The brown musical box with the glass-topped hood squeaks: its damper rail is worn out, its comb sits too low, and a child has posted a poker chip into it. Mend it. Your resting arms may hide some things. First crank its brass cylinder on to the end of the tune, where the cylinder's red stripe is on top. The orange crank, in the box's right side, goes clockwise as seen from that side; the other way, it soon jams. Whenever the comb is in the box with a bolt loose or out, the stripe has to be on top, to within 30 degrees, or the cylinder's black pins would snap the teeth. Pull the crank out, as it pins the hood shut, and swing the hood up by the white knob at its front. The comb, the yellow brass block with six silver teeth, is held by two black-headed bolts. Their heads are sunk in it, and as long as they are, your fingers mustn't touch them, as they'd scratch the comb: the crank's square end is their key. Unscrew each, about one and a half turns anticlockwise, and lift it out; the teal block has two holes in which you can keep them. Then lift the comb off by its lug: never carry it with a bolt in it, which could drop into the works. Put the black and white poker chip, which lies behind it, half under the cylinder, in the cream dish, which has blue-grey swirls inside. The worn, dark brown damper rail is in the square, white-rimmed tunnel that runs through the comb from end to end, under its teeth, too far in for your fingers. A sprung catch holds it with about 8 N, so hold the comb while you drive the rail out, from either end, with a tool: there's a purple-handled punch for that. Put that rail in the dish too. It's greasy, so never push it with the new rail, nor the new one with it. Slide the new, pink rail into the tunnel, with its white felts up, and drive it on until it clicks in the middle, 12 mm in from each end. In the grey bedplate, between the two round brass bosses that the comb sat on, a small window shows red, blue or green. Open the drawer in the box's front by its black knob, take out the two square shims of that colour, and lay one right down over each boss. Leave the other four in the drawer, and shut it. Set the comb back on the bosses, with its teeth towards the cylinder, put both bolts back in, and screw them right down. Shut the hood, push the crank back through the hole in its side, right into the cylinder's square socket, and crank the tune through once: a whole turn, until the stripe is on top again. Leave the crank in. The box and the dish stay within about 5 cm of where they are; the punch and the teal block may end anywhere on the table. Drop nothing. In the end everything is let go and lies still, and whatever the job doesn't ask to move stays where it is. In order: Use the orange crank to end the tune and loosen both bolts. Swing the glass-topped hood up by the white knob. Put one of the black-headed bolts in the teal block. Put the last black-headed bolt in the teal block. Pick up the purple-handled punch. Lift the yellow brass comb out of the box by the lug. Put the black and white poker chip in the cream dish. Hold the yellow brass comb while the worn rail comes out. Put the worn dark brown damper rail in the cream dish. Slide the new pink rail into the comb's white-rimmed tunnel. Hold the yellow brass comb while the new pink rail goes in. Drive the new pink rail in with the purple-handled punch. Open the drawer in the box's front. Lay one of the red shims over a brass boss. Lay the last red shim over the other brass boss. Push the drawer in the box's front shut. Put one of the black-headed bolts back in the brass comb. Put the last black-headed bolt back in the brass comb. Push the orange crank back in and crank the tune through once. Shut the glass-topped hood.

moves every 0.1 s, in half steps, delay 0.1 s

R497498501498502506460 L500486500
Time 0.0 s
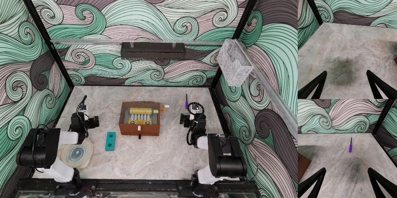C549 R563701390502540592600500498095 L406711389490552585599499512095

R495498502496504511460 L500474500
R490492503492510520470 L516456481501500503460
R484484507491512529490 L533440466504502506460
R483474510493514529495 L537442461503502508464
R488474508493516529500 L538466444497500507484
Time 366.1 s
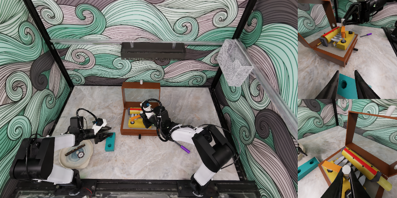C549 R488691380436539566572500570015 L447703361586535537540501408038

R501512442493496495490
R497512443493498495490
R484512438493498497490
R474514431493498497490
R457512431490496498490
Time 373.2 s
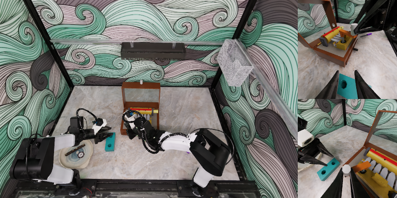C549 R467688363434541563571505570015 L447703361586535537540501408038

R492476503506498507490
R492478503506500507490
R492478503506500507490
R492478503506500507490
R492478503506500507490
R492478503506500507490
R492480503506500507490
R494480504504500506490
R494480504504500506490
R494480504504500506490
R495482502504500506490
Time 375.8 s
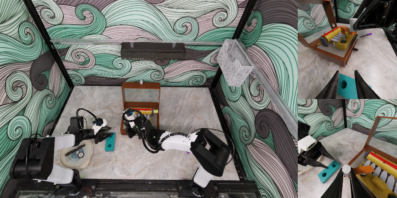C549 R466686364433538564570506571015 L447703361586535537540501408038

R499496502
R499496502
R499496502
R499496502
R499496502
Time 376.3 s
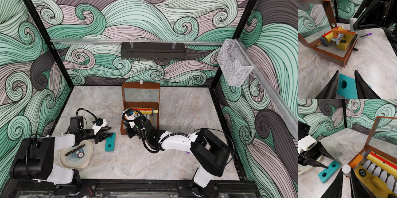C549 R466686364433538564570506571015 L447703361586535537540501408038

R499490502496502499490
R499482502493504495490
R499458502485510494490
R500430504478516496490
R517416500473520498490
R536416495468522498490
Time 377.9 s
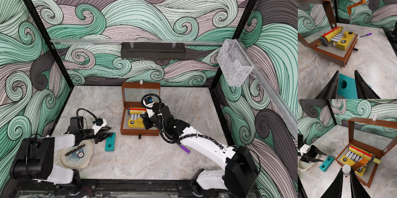C549 R493674364444552565580515558015 L447703361586535537540501408038

R518510492514498503490
R503496497519498506490
R498496495519498506490
R499492497517500505490
R496486499519500506490
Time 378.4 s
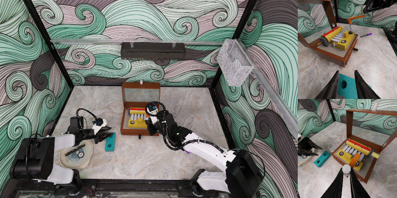C549 R496681363444550566580511559015 L447703361586535537540501408038

R496484499519502506490
R499488497519502506490
R499490497517502505490
R500484500515502506490
R502480501511502504490
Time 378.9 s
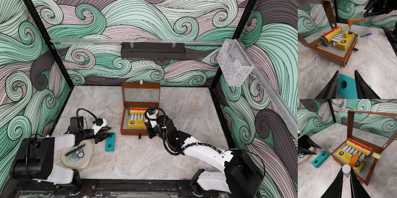C549 R495683362444545569580507560015 L447703361586535537540501408038

R501480503509502506490
R502480501507502505490
R500482500507502505490
R501484498505502504490
R501486498
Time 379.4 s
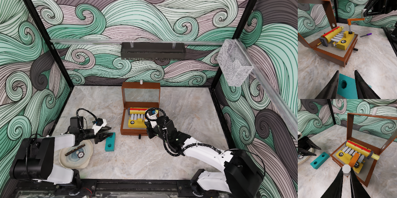C549 R495682362444543571580506560015 L447703361586535537540501408038

R502490501
hold
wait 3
R503502499
R504504500501500498490
R508504501
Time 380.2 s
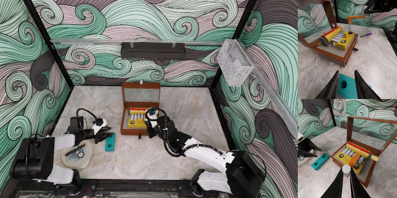C549 R495681362444541572580506560015 L447703361586535537540501408038

R510502502501498496490
R508498501
R508498501
R504504500
R503510499
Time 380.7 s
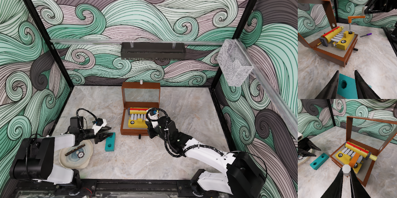C549 R497681362444541572580505559015 L447703361586535537540501408038

R501508498
R500506500
hold
hold
hold
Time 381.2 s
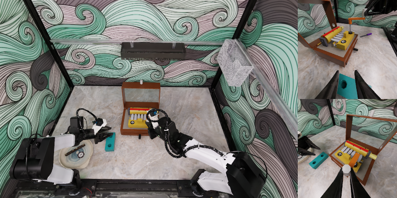C549 R497682362445542572580504559015 L447703361586535537540501408038

hold
hold
hold
hold
hold
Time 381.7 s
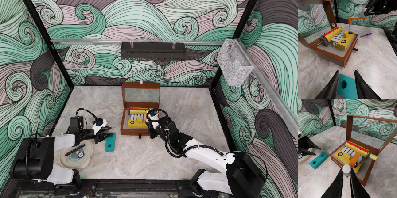C549 R497682362444541571580504560015 L447703361586535537540501408038

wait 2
R502506501
R503506499
R503510499
R503510499
R502508501
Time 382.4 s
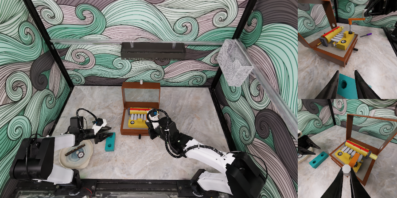C549 R497683361444542571580504560015 L447703361586535537540501408038

R499508502
R499508502
R499510502
R500510500
R500510500
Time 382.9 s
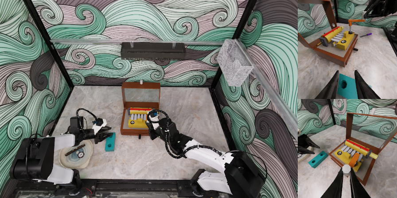C549 R497685362444542571580504560015 L447703361586535537540501408038

R500508500
R497506501
R497506501
R500506500
R500506500
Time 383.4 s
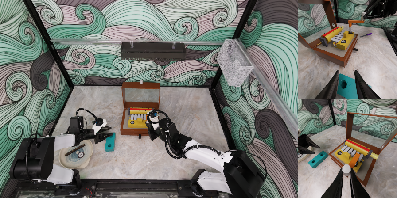C549 R497685362443541571579505561015 L447703361586535537540501408038

R500504500
R500504500
R500504500
R501504498
R501504498
R501504498
R501504498
R501504498
R493506497502502501490
R487508495505502504490
R486508497507504505490
R488506497505504504490
R486496503507504505490
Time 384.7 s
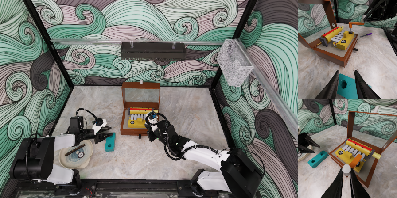C549 R495688361444540572579503561015 L447703361586535537540501408038

R482490501508502507490
R488492502506502507490
R497492501506502507490
R500494500507502505490
R500496500507502505490
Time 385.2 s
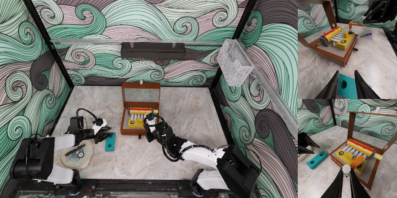C549 R494688361444538573580502560015 L447703361586535537540501408038

R498496499505502504490
R498494499
R498494499
R498494499
R498494499
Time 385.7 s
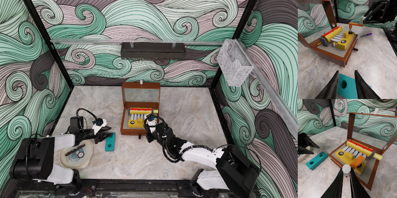C549 R494688361444537574580501560015 L447703361586535537540501408038

R498494499
R497494501
R497494501
R497494501
R497496501
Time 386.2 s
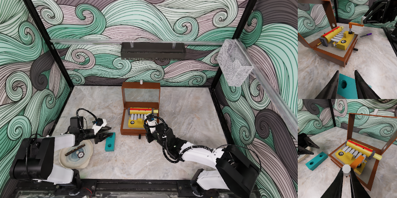C549 R494688361444536575580501560015 L447703361586535537540501408038

R500498500
hold
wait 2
R496504500503500499490
R489508500
R483508504
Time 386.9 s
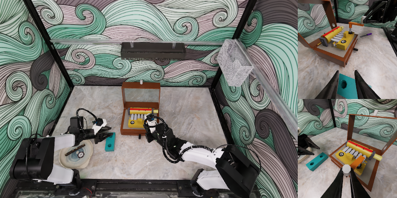C549 R493688361443535575580501560015 L447703361586535537540501408038

R480506507
R474504516
R468502522
R464504531
R462504535
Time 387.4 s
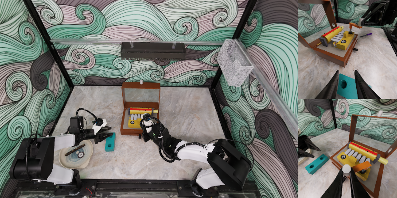C549 R487689364443533575580501560015 L447703361586535537540501408038

R466504547
R469504556
R479504563
R490504569
R503506568500496496490
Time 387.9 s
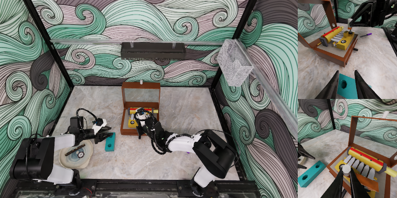C549 R482689374445533577581501558015 L447703361586535537540501408038

R510506566500494496490
R517506554500494496490
R521506545500492496490
R523508533500492496490
R525510529500492496490
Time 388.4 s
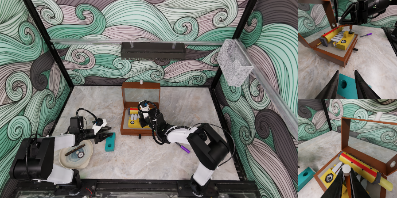C549 R487689386445533577582501558015 L447703361586535537540501408038

R529512525498494495490
R532512522498494495490
R536512517498494495490
R539514511498492495490
R544512503498494495490
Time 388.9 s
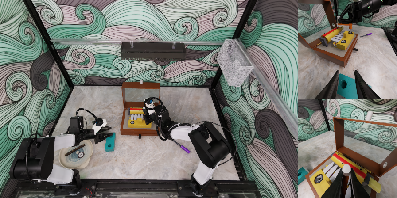C549 R493690390444533576581503559015 L447703361586535537540501408038

R552512499500496494490
R555512492499498491490
R551512486499496491490
R548512478499496491490
R545510473499496493490
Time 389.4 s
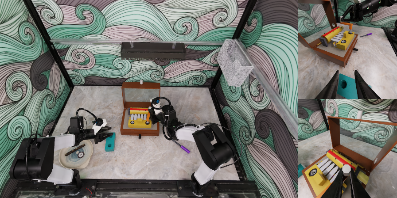C549 R502690389444532576581502559015 L447703361586535537540501408038

R539510466499496493490
R536510463499496493490
R532510457498494495490
R527510455498494495490
R519510452496494494490
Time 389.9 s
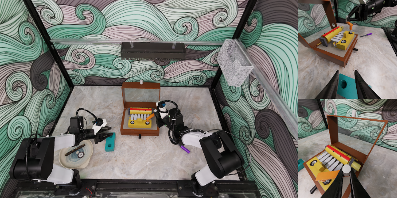C549 R509690383445532577582501558015 L447703361586535537540501408038

R514510449496494494490
R508510447495494496490
R504510448495496496490
R497508447495496496490
R492508449495496496490
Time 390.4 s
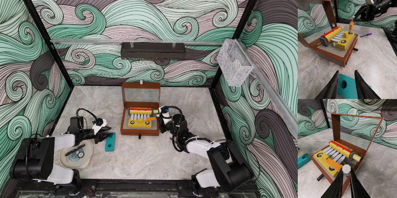C549 R511691374444532577581500559015 L447703361586535537540501408038

R483508446
R472510441
R457508442
R447508444493498501490
R435506457492496503490
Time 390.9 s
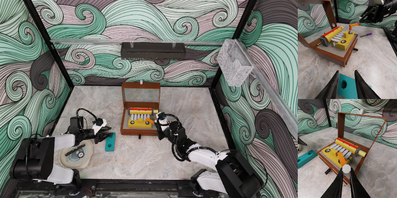C549 R506691364447533578582496557015 L447703361586535537540501408038

R423504465491494505490
R424504485492496503490
R444502506496504500490
R461502510496506500490
R469502513496506500490
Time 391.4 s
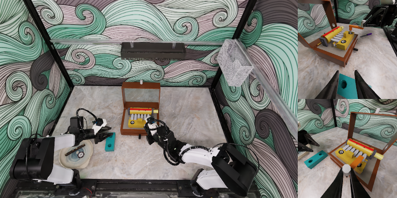C549 R492691361443533575579499561015 L447703361586535537540501408038

R474502516
R474502516
R484502513
R487502512
R487502512
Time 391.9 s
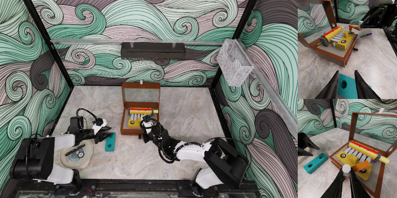C549 R489691362443533575580500560015 L447703361586535537540501408038

R484502513
R486502514
R485500516
R488500513
R489500511
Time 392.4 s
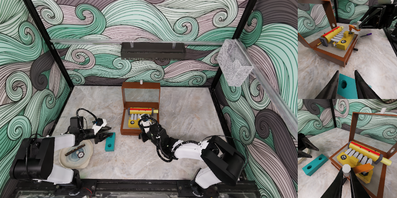C549 R487691364444534576580500560015 L447703361586535537540501408038

R490500509
R490500509
R490500509
R489500506
R489500506
R490500509
R490500509
R490500509
R489500506
R491500507
R491500507
R494498504500498500490
R498498499
R501498496
R502498494502498501490
R506498491
R506498491
R507498494
R506498496
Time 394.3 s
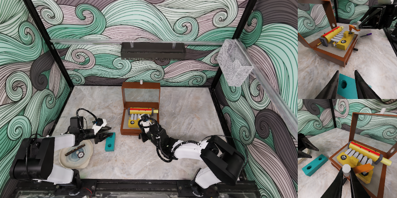C549 R487691364444533576580500560015 L447703361586535537540501408038

R506498496
R506498496
R507498494
R504498495
R502498494
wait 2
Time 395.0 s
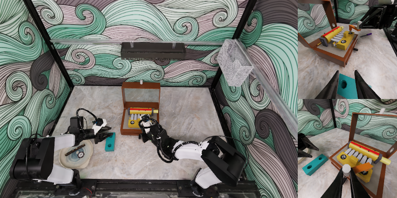C549 R488691363444533576580500560015 L447703361586535537540501408038

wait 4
R500500500500500500490
R500496500
R500492500501500503490
R500488500503500503490
R500482500505500504490
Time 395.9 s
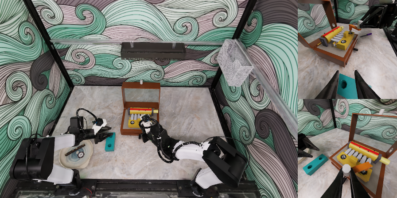C549 R488690363444533576580500560015 L447703361586535537540501408038

R500478500506500507490
R502472505497500507490
R504468510487500506490
R503474510487500506490
R498478510491500505490
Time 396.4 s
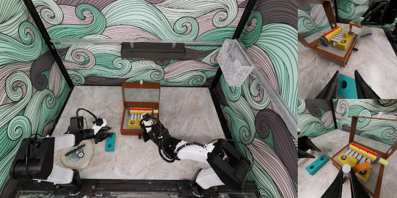C549 R489686363442532575580502560015 L447703361586535537540501408038

R496496505492500503490
R499504504493502501490
R499496508
R498492510
R496490509
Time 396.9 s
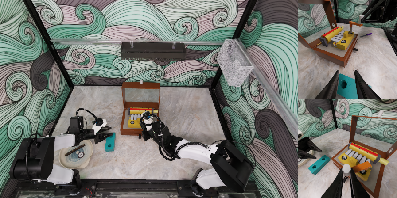C549 R488686363442535574579505561015 L447703361586535537540501408038

R497492507
hold
R499504502
R500506500
R500504500
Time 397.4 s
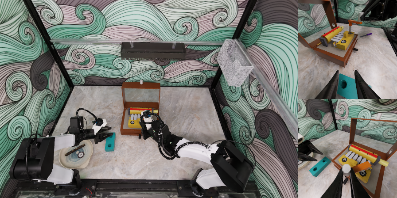C549 R488685364442534574580506560015 L447703361586535537540501408038

hold
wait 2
R500490500497496501490 L508490512500496500500
R500480500494492504490 L514482523497492501500
R507452503487486512490 L532456554497480503500
R514428503479482520490 L547432581496472505500
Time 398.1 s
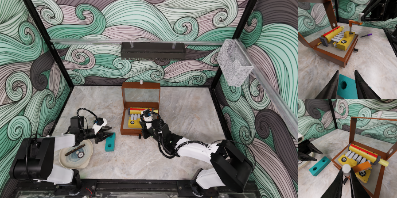C549 R489684365441536572579508561015 L449702363585537538541498409038

R527426502480486524490 L548420597499466504500
R533446498480492522490 L539424597497462503500
R537476493478494517490 L530438587494462504500
R543492496479500515490 L529444583492464503500
R549486502484506517490 L530450581490464504500
